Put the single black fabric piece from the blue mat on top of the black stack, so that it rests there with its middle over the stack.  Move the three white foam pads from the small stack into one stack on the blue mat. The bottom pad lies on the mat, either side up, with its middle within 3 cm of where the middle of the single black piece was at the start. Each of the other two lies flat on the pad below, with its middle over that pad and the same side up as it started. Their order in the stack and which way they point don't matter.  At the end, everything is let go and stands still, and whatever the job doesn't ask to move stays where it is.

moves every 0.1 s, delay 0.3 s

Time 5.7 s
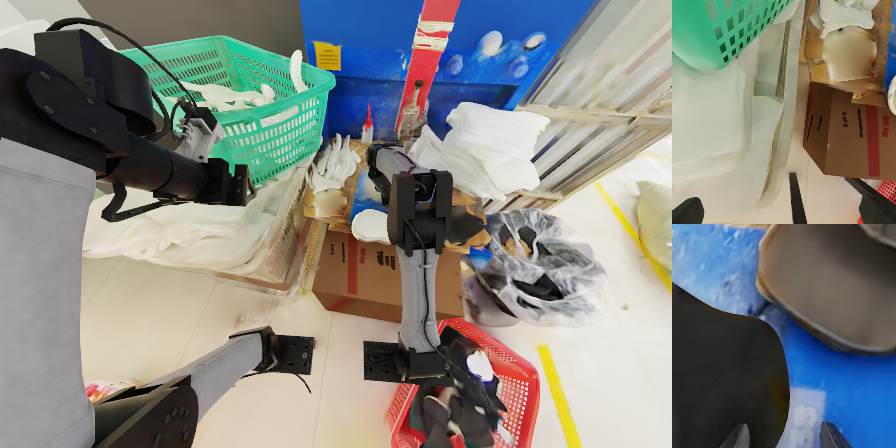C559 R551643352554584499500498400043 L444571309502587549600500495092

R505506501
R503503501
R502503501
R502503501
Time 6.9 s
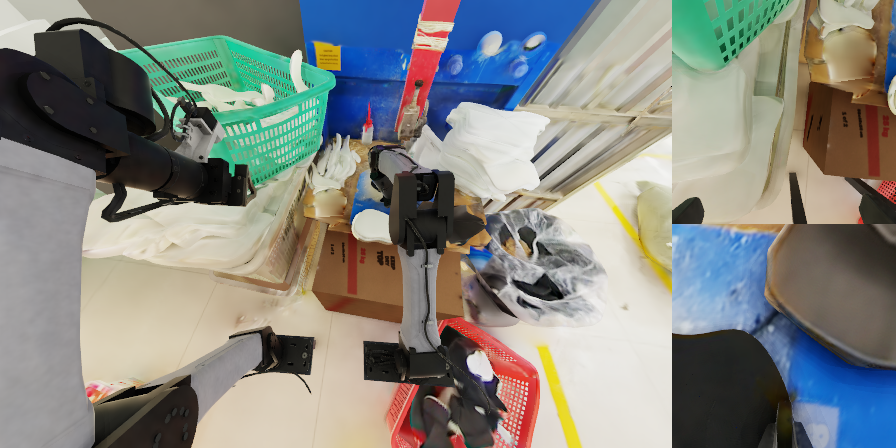C559 R553645354555583501501500400009 L444571309502587549600500495092

R498473489498485502492
R498466489499480502492
R497459496503476502492
R497452504507474502492
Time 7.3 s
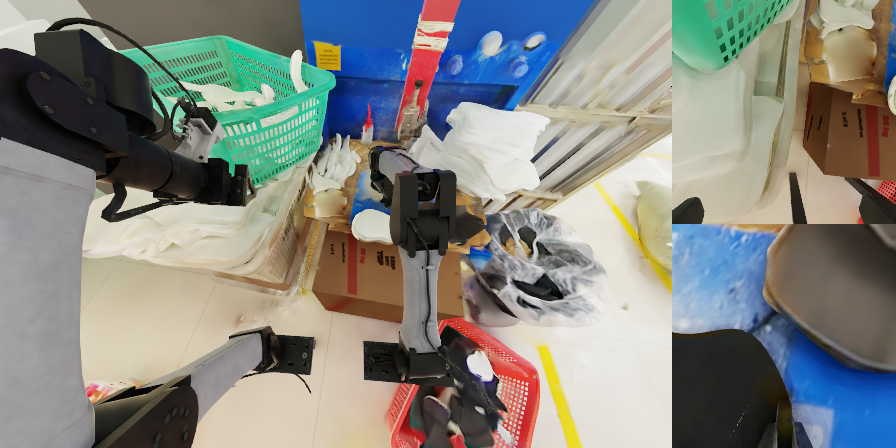C559 R553645352555584501505497400009 L444571309502587549600500495092

R496448510510473502492
R496449511510472502492
R497449511510472502492
R497449510510471502492
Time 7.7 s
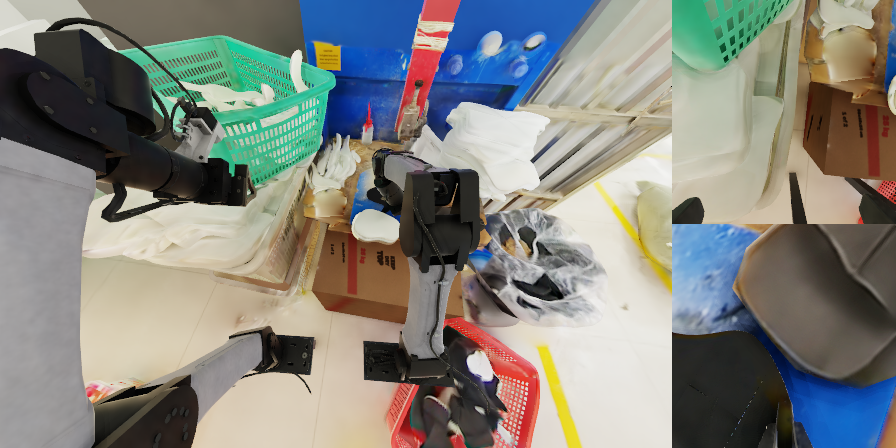C559 R554640344552585505526489404009 L444571309502587549600500495092

R497445511510471503492
R497442512510471503492
R496438513510471502492
R496438511510470502492
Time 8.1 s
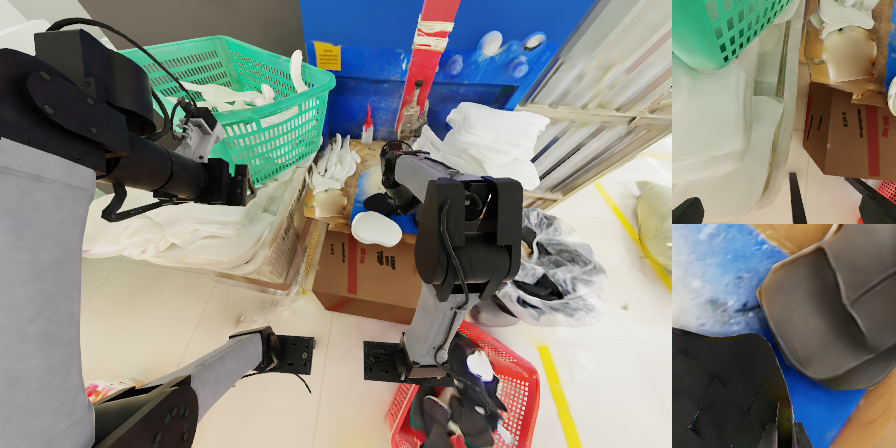C559 R554631341547587517550490414009 L444571309502587549600500495092

R495438509509470502492
R495438508509470502492
R495437506508470502492
R494434505508469502492
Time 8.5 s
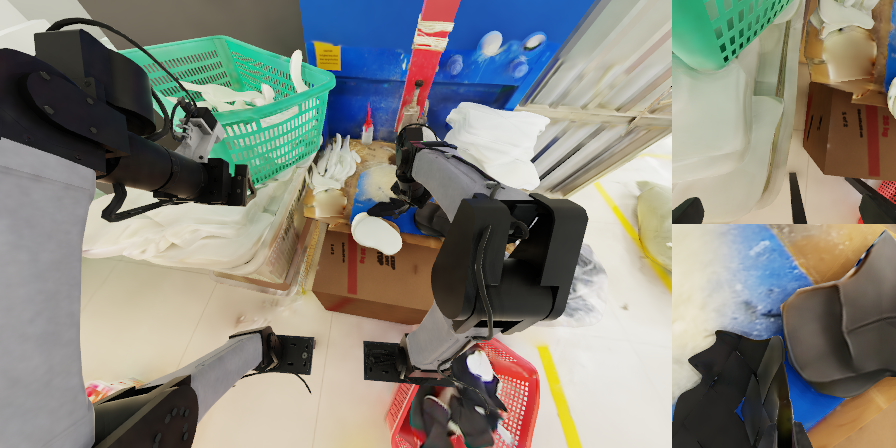C559 R555619341538588529571493430009 L444571309502587549600500495092

R494428505509469502492
R493425504510469502492
R491438503510476501492
R489453502509484501492
